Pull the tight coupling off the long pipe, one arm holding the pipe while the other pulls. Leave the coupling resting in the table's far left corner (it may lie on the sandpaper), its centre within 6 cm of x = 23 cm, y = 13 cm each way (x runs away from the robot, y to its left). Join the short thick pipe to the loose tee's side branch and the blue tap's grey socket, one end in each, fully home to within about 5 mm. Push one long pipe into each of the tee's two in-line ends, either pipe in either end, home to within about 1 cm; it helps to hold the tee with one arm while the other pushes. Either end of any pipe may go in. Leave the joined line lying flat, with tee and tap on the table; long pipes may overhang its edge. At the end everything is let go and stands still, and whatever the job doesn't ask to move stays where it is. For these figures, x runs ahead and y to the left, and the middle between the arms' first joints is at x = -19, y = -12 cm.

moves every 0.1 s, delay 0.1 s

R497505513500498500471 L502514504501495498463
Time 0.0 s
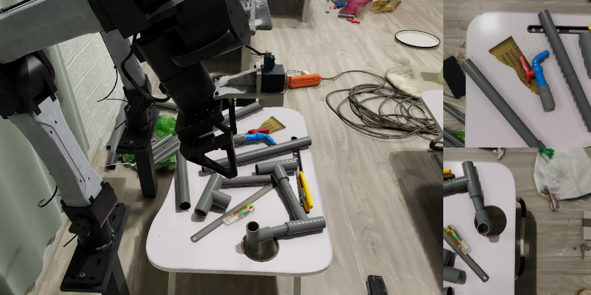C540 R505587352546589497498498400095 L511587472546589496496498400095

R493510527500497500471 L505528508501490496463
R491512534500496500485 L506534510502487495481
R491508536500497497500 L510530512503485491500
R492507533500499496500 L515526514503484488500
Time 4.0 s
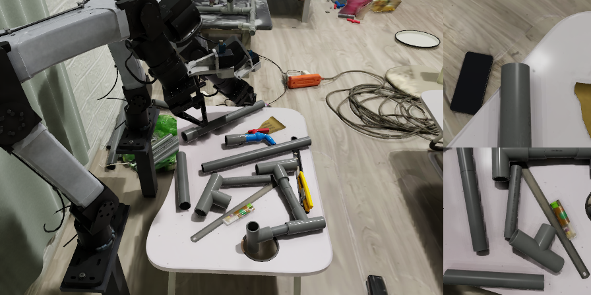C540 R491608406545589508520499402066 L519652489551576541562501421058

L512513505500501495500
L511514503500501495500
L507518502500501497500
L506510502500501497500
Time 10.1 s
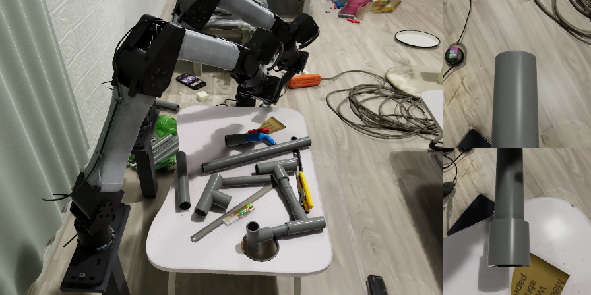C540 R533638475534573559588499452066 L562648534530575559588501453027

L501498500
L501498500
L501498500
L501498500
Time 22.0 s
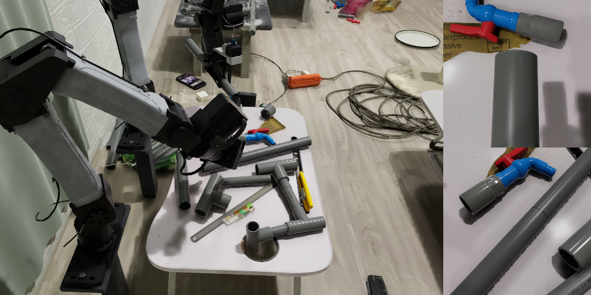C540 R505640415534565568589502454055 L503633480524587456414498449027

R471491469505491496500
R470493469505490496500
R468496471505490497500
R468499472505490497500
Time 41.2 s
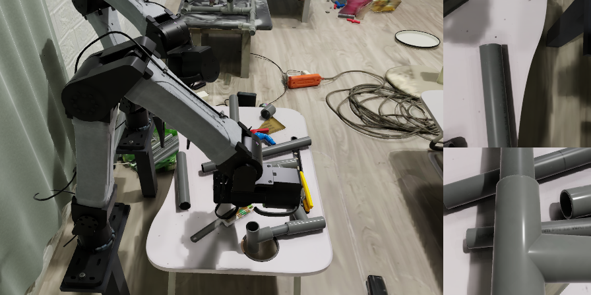C540 R510646396501567574600499500033 L474636413494586450401491496055

R512495498502499502490 L516514503516491492500
R509495498 L517511503513492492500
R503495499 L518509504512492491500
R499495500 L518508504512492491500
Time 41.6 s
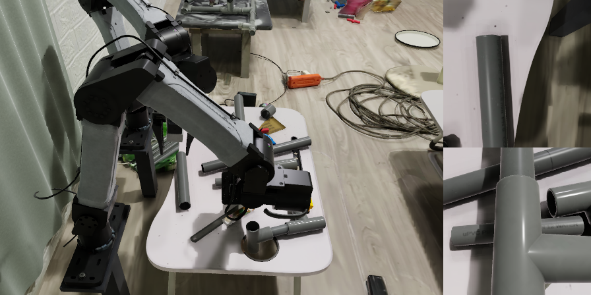C540 R514646395500566575600499501033 L473639411494590458401490492055

R498496500 L517508503512493491500
R499496500 L517509503512493491500
R500497500 L517509503511494491500
R500498500 L517507504510494491500
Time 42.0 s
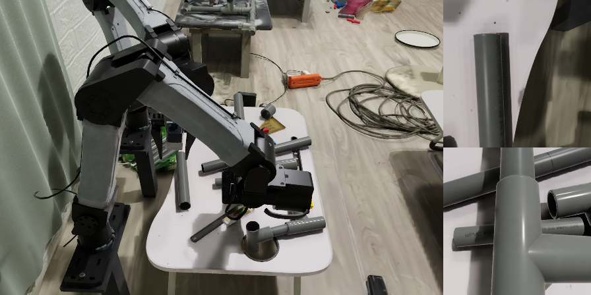C540 R514645395499566575600500501033 L473641410494593463401490490055

L518504506508494490500
L519502507507495490500
L519501507506495490500
L518501507506496490500
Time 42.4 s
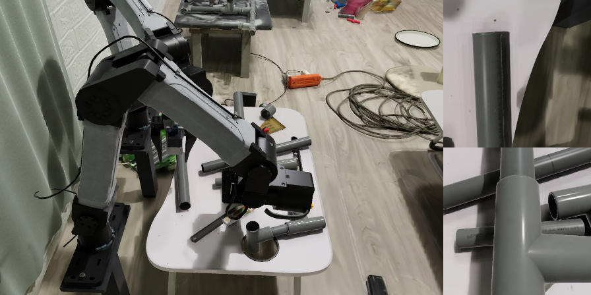C540 R513645395498565576600501501033 L473642409495594465401490489055

L518502507506496491500
L516502507506496491500
L513502506505497493500
L510502506504498495500
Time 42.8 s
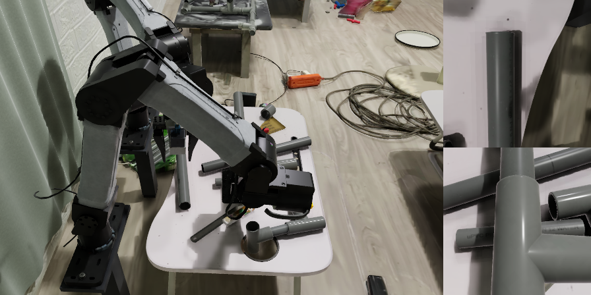C540 R513645395498565576600501501033 L475642410499595467401495487055

L507502504503499496500
L504501503502499498500
L502501502
hold
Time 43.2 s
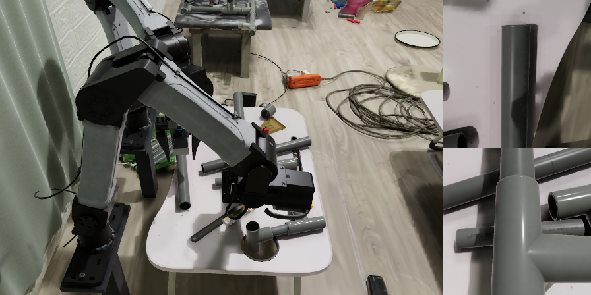C540 R513645395498565576600501501033 L477643411504595470401499485055

hold
hold
L500509499507501501500
L500519498514501502500
L500527498520501503500
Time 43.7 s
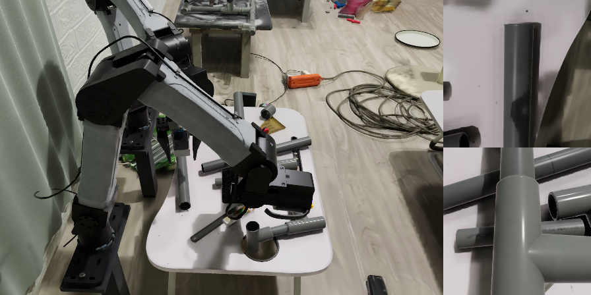C540 R513645395498565576600501501033 L478644411503596473401500485055

L499530501522501503500
L500527504519500502500
L500523506516499501500
L499515507511499500500
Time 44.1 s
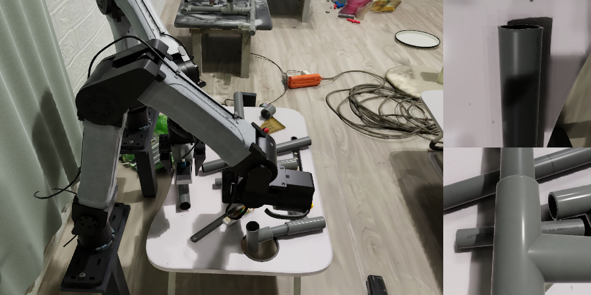C540 R513645395498565576600501501033 L479654408500600492401499488055

L498512507507499500500
L497511506505500500500
L497512505504500500500
L496511505503500501500
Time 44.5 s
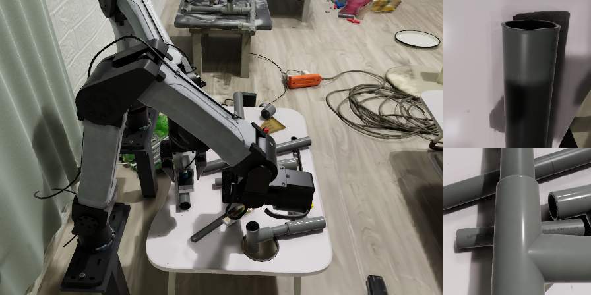C540 R513645395498565576600501501033 L479657409501600498401500487055

L495512506503500501500
L495513507503500502500
L494515509503500502500
L493516509503500502500
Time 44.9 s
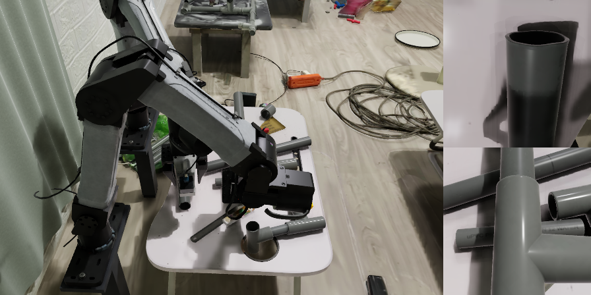C540 R513645395498565576600501501033 L480659408501600498401501487055

L493513509503500502500
L494510508503500502500
L494508508503500502500
L493507508503500502500
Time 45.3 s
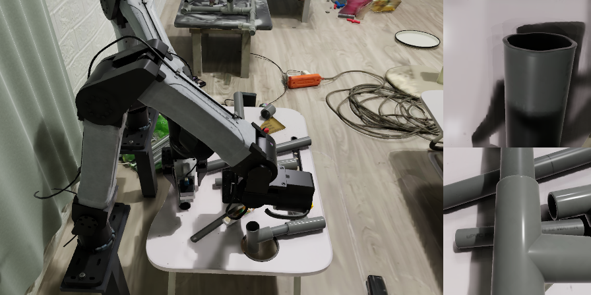C540 R513645395499565576600501501033 L480661408501600498401501487055

L493507509504500502500
L493507510504500502500
L494505508503500502500
L495503506
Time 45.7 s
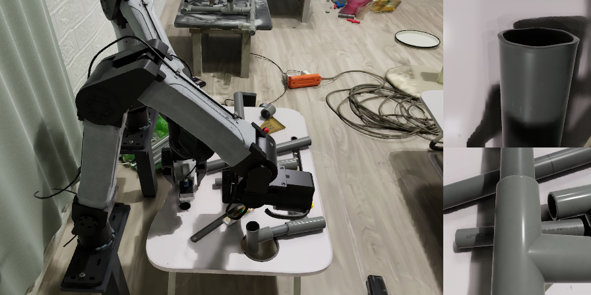C540 R513645395499565576600501501033 L479662409501600499401501487055

L497501503
L498500502
L498500502
L498500501
L498500501
L499500501
L499500501
L499499501
L499500501
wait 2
L499500501501500501460
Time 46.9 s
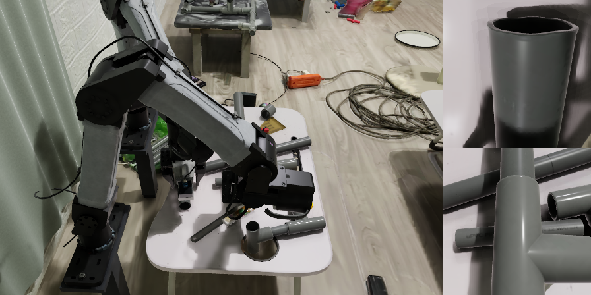C540 R514645395499565576600501501033 L478663410500600500401500487055

L499500501501500501460
L499500500500500501464
L500500499499500500475
L500500499499500500475
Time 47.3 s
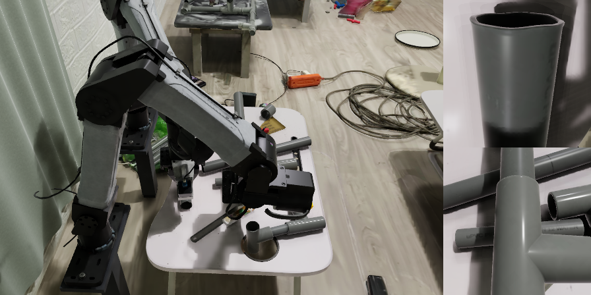C540 R514645395499565576600501501033 L478663410500600501401500487026

L500500499499500500474
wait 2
L501487501499499500490
L501473503500497500490
L502460510500493500490
L506450511498490498490
L508452513497488497490
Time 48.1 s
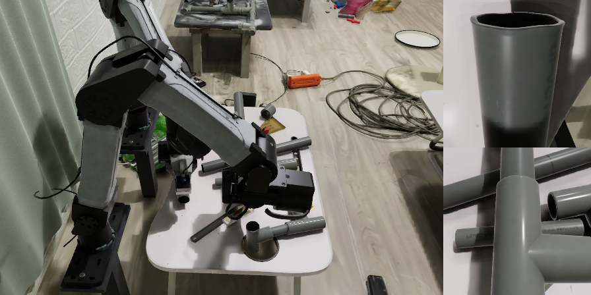C540 R514645395499565576600501501033 L477657413497600503401498484026

L509456520498484498490
L509459525499482498490
L509464523500483498490
L511465525499481497490
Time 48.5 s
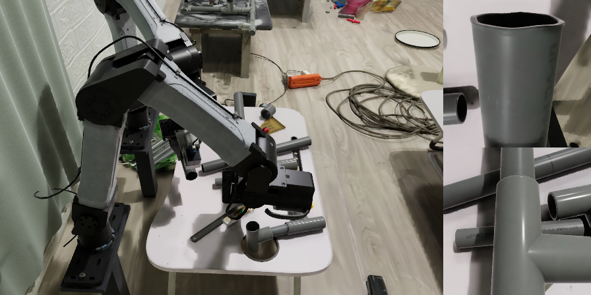C540 R514645395499565576600501501033 L479646419498600501405498470026

L514467529498478497490
L512475523498482497490
L513474523498482496490
L514473524497480496490
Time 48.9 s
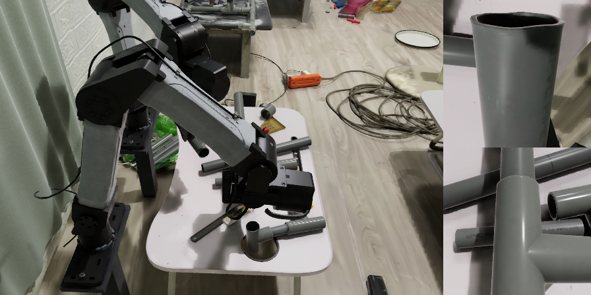C540 R514645395499565576600501501033 L481639428498600501413498451026

L519470531497476495490
L521468534497474494490
R490500511500499498490 L521472533497475493490
R480499521499497495490 L522477533497475494490
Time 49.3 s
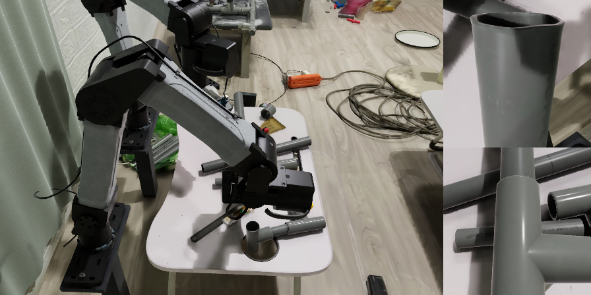C540 R514645395499565576600501501033 L486633438499600498428498431026

R470499530498495494490 L525482532498475493490
R468495535497494491490 L529484531498475492490
R472494533497495490490 L531485530498475491490
R474498530496497490490 L534486531498475491490
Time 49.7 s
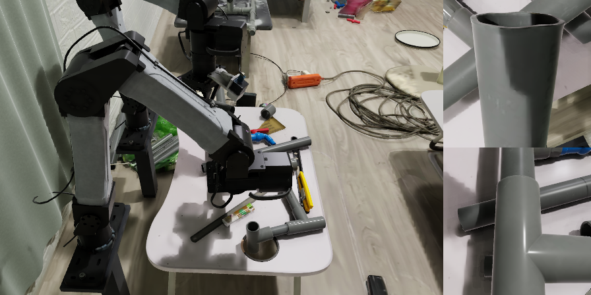C540 R504645405497566575600496508033 L491629449502600497449499414026

R477500530495497491490 L536487531498475490490
R479501531495497491490 L538489531499475490490
R485501533496497492490 L538490531499475490490
R490501535497498492490 L539490532500474489490
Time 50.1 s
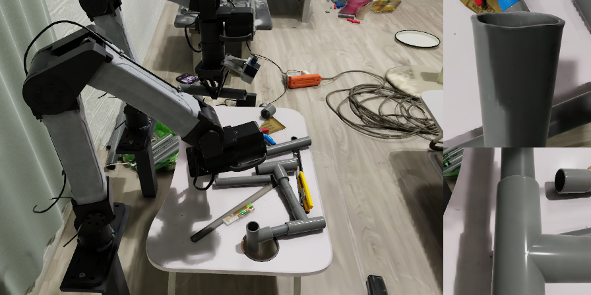C540 R493644416495568573598490516033 L498628460506600497474499403026

R496501538498498492490 L539492534501474487490
R499500540498497492490 L538493535501475486490
R501499541499497492490 L538494538502475484490
R503500542499497492490 L539495540503474484490
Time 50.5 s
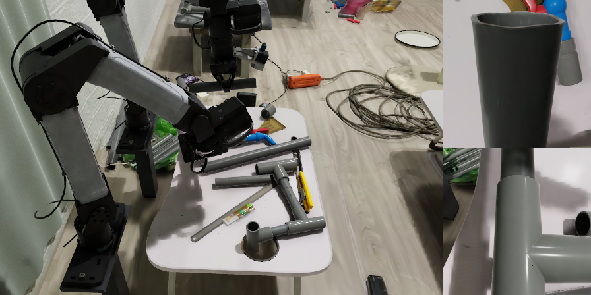C540 R488645428491569571596487525033 L505629469512599498500498400026

R506498545500497491490 L537499537504476484490
R508495545501497490490 L534503534505478485490
R510494533501499491490 L526502525505484488490
R511494530502500491490 L520506520505488489490
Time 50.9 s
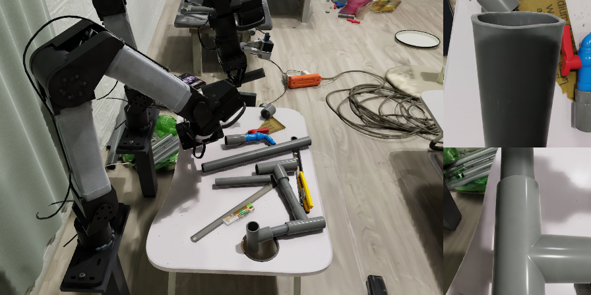C540 R484646440487571569593485533033 L512630478522598502522497402026

R510495527501500492490 L517508516505490490490
R508495529501499492490 L514509515506491490490
R507494526502499492490 L515504514506493490490
R509494517502501493490 L516501513506494489490
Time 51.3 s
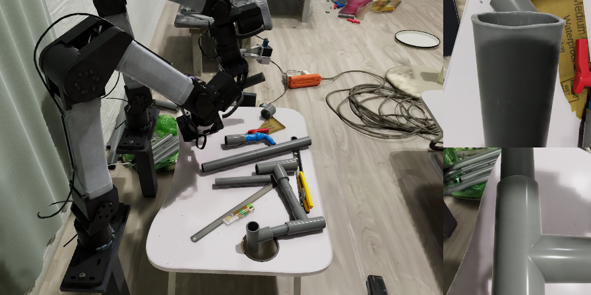C540 R484646448485571568592484537033 L513636479523597504529497404026

R511494511502502493490 L516498512506494489490
R511495508502503494490 L514498512506495490490
R511494508502502493490 L514496511506495490490
R510494508502502494490 L514495511506496490490
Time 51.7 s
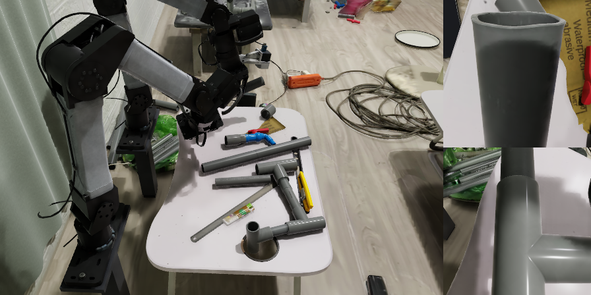C540 R484646449486572568591483537033 L513641480525597506532498405026

R510494508502502494490 L513495510506496490490
R509495507502502495490 L513494510506496490490
R506496505502501496490 L513491510506496490490
R503498502 L514488510505497491490
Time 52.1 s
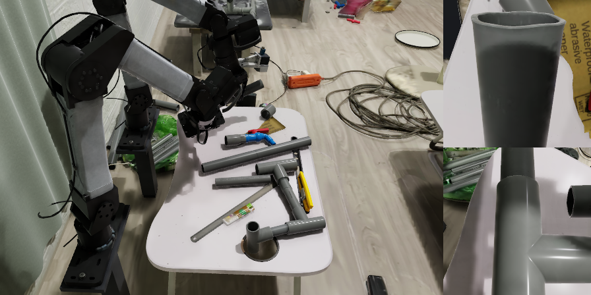C540 R486645451489571569591479536033 L513643481526596507534498406026

R501499501 L514486510505497491490
L513486510505498492490
L512487509505498492490
L512487509505498492490
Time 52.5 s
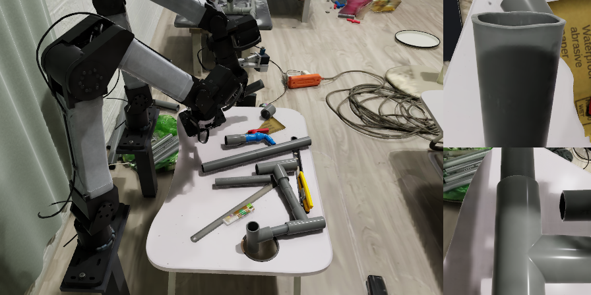C540 R487645451491571570591477535033 L514643481528596508535498406026

L510488507504498493490
L507492506503498496490
L504496503
L503498502
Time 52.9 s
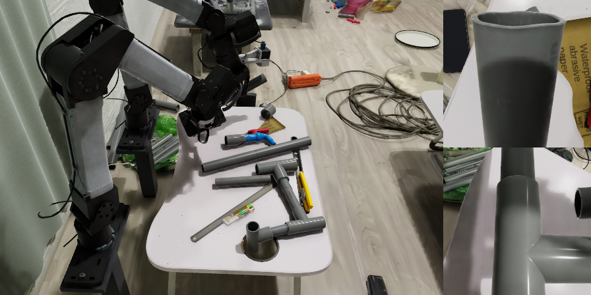C540 R487645451491571570591477535033 L516641483533594512536499407026

L502498501
L502498500
L502498500
L502499500
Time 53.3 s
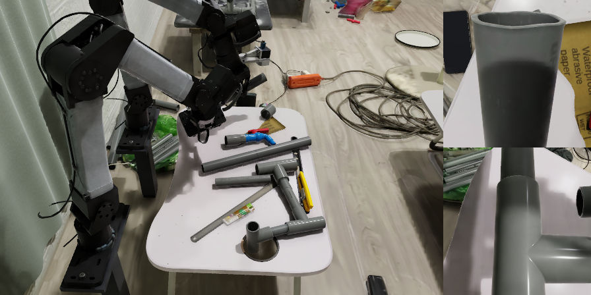C540 R487645451491571570591477535033 L516640483533593513537500407026

hold
hold
L499502499
L499502499
L499502499
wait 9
L505500492501500498490
L510500485501499496490
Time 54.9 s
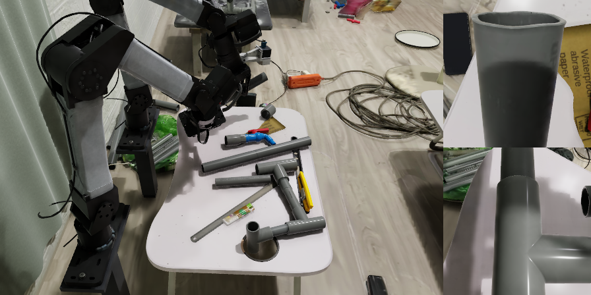C540 R486645451491571570591477535033 L517640483533593513537500407026

L513500480501500497490
L513500480501499497490
L511500484
L512496486502498497490
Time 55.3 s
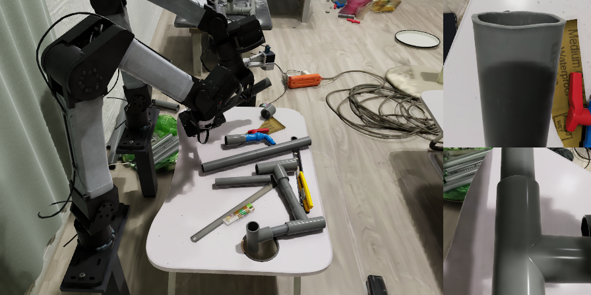C540 R486645451491571570591477535033 L519641476534593512536499407026

L511495490502498497490
L510495493502499497490
L506497497
L504497499
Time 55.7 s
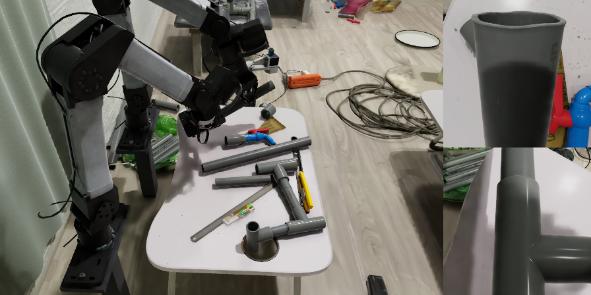C540 R486645451491571570591477535033 L521641472535593513536499407026

L503497499
L501497499
L498498498
L494499498
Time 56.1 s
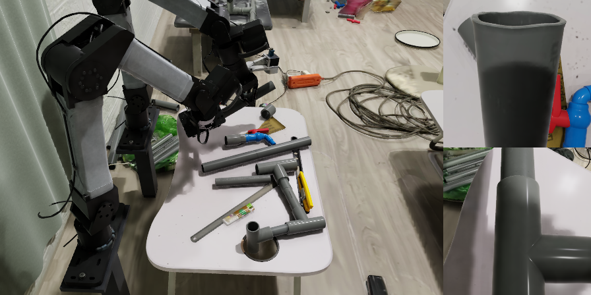C540 R486645451491571570591477535033 L521641472535593513536500407026

L489500497501499499490
L483501496
L484501495501499501490
L485503494500499502490
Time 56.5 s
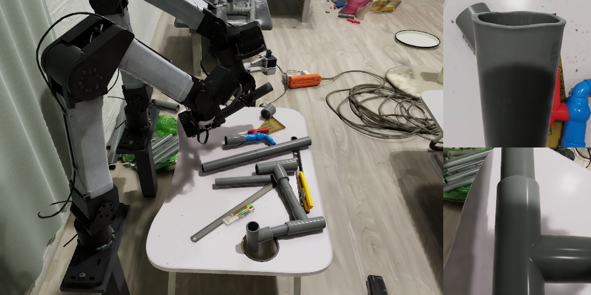C540 R486646451490571570591478535033 L519641471535593513537500407026

R503498502 L488503495
R503497502 L488502495
R503497502 L487502499499501503490
R503497502 L486501504499501503490
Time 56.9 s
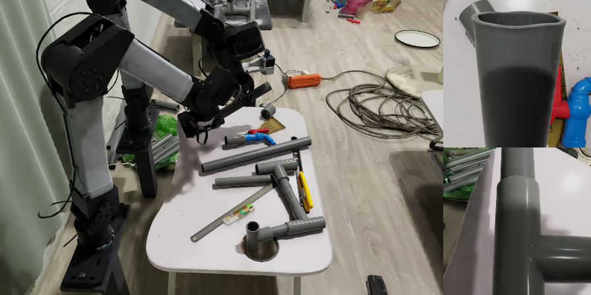C540 R485646451490572569591479535033 L518641470535592515538501407026

R503497502 L486500504
R503498502 L486500502499501503490
R503498502 L488500496499502503490
R503498502 L489500492500502503490
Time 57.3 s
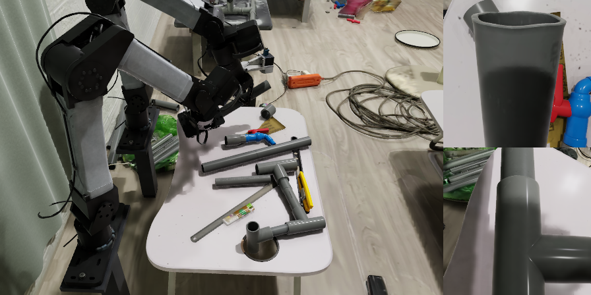C540 R485646451490571569591479536033 L518640471535592515539500408026

R503498502 L490500492500502503490
R503498501 L491499493
R503498502 L491498494
R503498502 L489497497498501502490
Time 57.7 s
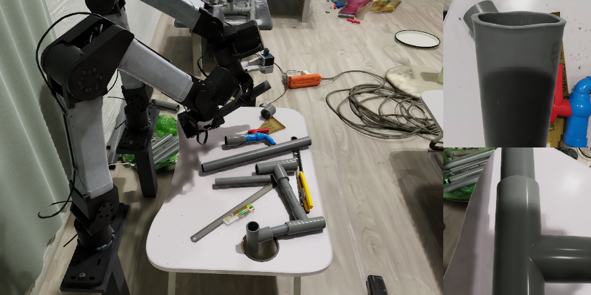C540 R485646451489571569591479536033 L518640471535592516538502408026

R503498502 L488497500498501502490
R503498502 L487497500498501502490
R503499501 L487497498498502503490
R502500501 L487497497498502503490
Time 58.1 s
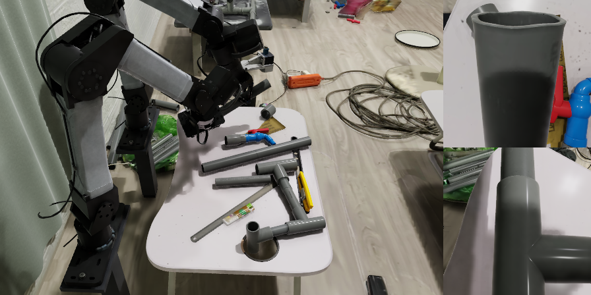C540 R486645451490571570591478536033 L518639471536592517539501408026

L487497495498502504490
L487495493498502504490
L488496494498502504490
L488498495498502503490
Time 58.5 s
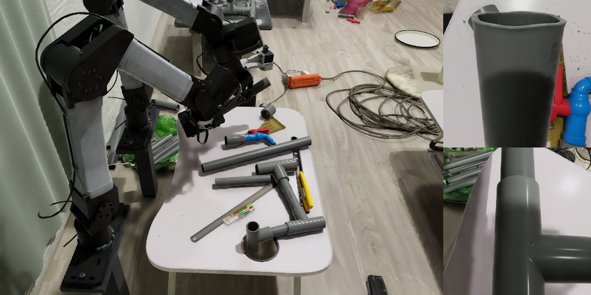C540 R486645451490571570591478535033 L518638471536592516539501408026

L488499495498502503490
L488499495498502503490
L488500495498502503490
L489500496498502503490
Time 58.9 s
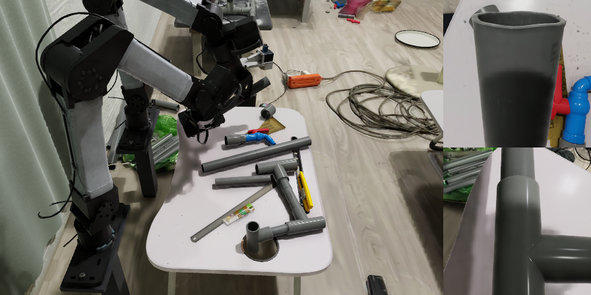C540 R486645451490571570591477535033 L518638471536592516539501408026

L489501495498502503490
L489502495498501504490
R501502499 L489503495498501504490
R501503498 L490505495497501504490
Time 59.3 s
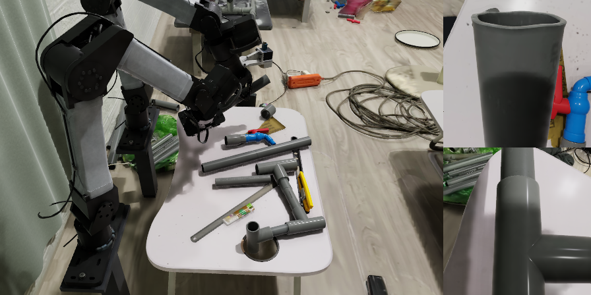C540 R486645452490570571590477536033 L517636471537591517538502408026

R502503498 L491505495497501504490
R502503498 L491506495497501504490
R502503498 L492505495497501504490
R503503498 L493505495497501504490
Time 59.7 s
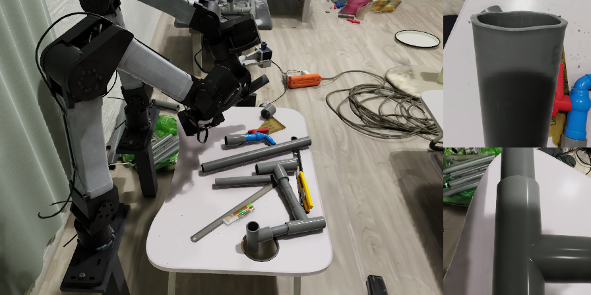C540 R485645452489570571590478537033 L517636471537591517538502408026

R503502498 L494505495497501503490
R504502499 L495504495497501503490
R504502499 L496504495497501502490
R504502499 L496503495497501502490
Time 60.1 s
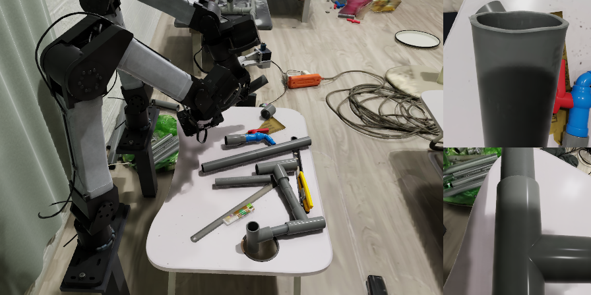C540 R484645452488570570590478537033 L516637471536592517538502408026

R505502499 L497503495498501502490
R505502499 L497503495498501502490
R505501499 L497503495498501502490
R505501499 L497503496498501502490
R505501499 L497503496
R505501499 L497503496
R505501499 L497503496
R505501500 L497503496
R505501500499502498490 L497503496
R505501500499502498490 L497503496
R506501499499502498490 L498503496
R506501499500502498490 L498503496
R506501500500502498490 L498502496
R506501500499502498490 L498502496
R506501500500502498490 L497507496496501506490
R506501500500502498490 L496511496494501511490
R506501500500502498490 L496515496493501515490
R507501500500502497490 L496517496492500518490
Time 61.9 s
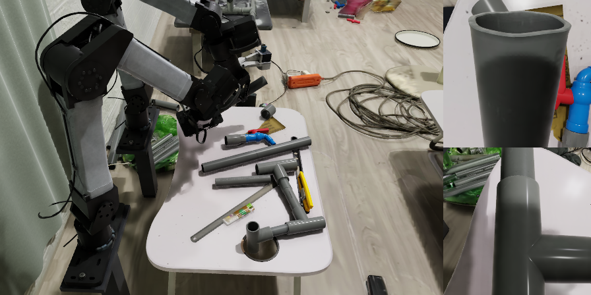C540 R484645451487571570590480537033 L515638471532594515538502407026

R507500500500502497490 L494518496492500518490
R507500501500502497490 L493518496492500518490
R507499501501502497490 L492518496492500519490
R507499502501502497490 L491518496492500519490
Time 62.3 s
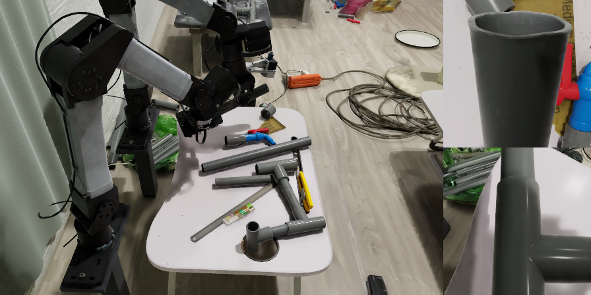C540 R484645451487571569591480537033 L516642471518598509537502407026

R506499502501502497490 L489518497492500519490
R506498502502501498490 L487519497492499519490
R504498503 L485517497493499518490
R504498503 L482516497494499517490
